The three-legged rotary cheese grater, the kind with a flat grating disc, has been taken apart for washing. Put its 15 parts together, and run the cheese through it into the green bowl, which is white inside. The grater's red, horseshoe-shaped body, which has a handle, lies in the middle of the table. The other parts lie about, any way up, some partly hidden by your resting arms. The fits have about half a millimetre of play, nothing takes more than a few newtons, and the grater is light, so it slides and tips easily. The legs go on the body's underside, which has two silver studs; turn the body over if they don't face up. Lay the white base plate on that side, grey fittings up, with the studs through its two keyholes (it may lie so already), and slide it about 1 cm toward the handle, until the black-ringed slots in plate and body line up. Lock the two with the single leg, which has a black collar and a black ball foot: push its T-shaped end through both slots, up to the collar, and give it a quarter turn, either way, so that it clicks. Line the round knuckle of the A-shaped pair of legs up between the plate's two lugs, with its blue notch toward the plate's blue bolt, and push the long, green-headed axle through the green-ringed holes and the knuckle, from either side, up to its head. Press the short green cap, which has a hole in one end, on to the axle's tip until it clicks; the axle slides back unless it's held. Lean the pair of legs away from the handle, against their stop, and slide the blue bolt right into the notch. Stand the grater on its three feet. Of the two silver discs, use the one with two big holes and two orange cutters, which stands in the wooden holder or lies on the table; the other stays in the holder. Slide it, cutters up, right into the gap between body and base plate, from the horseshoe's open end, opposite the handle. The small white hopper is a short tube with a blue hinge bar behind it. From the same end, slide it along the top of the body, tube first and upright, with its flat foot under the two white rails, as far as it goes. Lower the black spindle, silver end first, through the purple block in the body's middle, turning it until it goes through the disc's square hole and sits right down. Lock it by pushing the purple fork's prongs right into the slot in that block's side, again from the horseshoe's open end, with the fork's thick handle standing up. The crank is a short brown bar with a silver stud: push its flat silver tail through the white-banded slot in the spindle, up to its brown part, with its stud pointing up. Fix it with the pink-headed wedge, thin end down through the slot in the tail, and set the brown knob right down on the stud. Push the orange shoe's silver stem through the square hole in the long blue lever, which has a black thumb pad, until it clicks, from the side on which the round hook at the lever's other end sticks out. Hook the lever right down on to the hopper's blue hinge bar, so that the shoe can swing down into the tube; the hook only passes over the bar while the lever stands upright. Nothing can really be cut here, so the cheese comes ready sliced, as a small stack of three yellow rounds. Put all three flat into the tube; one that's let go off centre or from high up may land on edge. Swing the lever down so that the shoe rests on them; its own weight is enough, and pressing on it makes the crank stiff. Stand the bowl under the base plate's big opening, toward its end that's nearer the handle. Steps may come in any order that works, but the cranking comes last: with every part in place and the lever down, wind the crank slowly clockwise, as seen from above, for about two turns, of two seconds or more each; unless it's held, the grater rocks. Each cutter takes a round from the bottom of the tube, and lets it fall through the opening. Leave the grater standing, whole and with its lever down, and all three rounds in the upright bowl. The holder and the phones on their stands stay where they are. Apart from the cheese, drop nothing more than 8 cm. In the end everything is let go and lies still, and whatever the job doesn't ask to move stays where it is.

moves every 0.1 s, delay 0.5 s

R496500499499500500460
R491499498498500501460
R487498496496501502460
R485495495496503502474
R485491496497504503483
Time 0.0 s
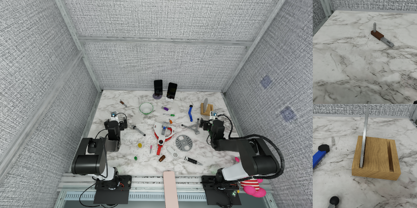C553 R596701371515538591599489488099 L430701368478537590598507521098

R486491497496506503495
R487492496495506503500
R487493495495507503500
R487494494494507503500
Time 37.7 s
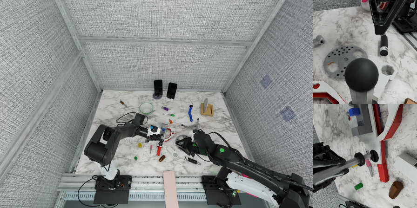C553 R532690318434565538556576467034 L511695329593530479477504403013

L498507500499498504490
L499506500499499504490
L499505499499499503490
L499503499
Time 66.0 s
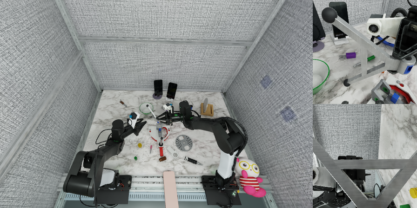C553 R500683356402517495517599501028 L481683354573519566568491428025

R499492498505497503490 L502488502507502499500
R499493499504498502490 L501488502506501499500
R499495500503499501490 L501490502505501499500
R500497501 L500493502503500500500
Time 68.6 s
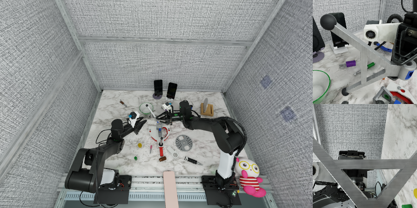C553 R500681356401514493513599505028 L483679356575513565566496425025

L511501510
L507501507
L506500506
L506501506
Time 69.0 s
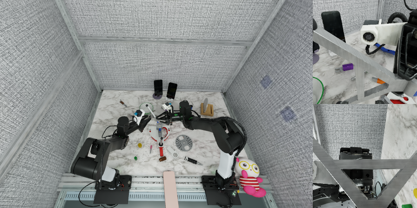C553 R500681356401514493514599505028 L490681361575514564565497424025

L508502507
L509503507
L508502506
L505501504
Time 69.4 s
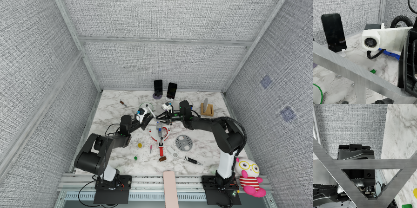C553 R500681356401514493514599505028 L492681364575513565566497425025

L503501502
L503501501
L503501501
L503501501
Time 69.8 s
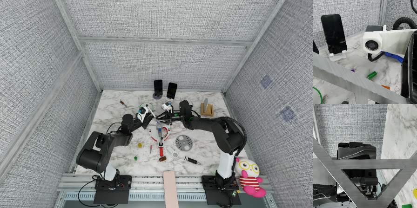C553 R500681356401514493514599505028 L494681366575513565566497425025

L502501501
hold
hold
hold
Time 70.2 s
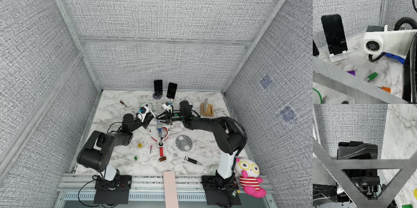C553 R500681356401514493514599505028 L494681366574513566566497425025

hold
hold
L500500499500501500475
L500500499500501500475
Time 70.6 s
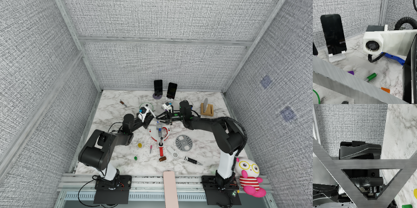C553 R500681356401514493514599505028 L495681366575512565566496425025

L500500500500501500491
L500501500500500500492
L500501500500500500492
L500501500500500500492
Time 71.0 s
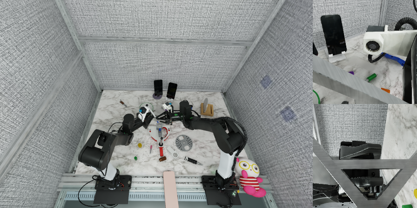C553 R500681356401514493513599505028 L495681366575512565566496425009

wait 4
R499500500500500500514
R499500500500500500514
R499500500500500500513
hold
R502501502 L499498500
R505500504 L499498500
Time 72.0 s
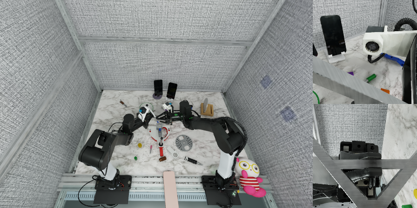C553 R500681356401514493514599505028 L495681366575512565566496425009

R507500505 L499498500
R508501504 L500498499
R511502505 L500498499
R512501506
R514501507
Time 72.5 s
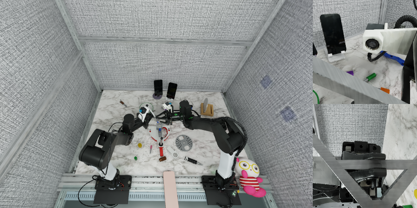C553 R499680356401514493513599506040 L495682366575512565566495425009

R515501507
R512502504
R512503503
R511503502
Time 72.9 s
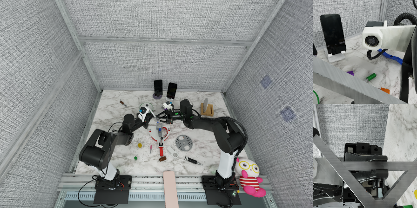C553 R501680358401513494513599506041 L495682367575512565566496425009

R512502503
R512502504
R512502504
R511502503
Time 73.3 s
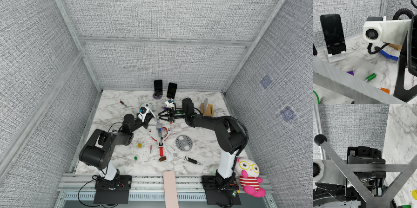C553 R504679360401513494513599506041 L495682367575512565566496425009

R509503502
R507504500
R505505499
R505505499
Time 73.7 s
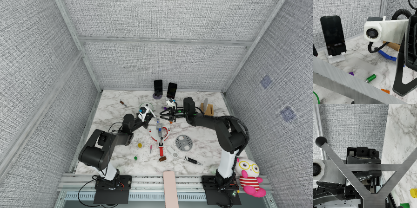C553 R506679361401513494513599506041 L495681366575512565566496425009

R505504499
R505505499
R504504500
R502503499
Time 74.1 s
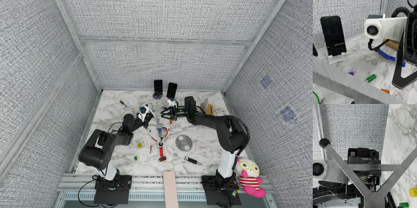C553 R507678362401513494513599507041 L495681366575512565566496425009

R500502499
R500502499
hold
hold
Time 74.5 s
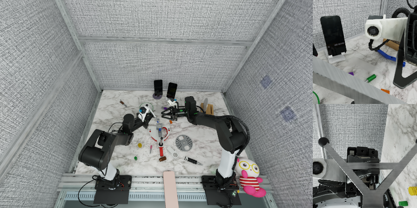C553 R508679362401513493513599506041 L495681366575512565566496425009

R503500503 L501498500500499504492
R507499507 L502495500501498507492
R512491509500503500500 L504491500502497512492
R515483510500504499500 L505488502504496516492
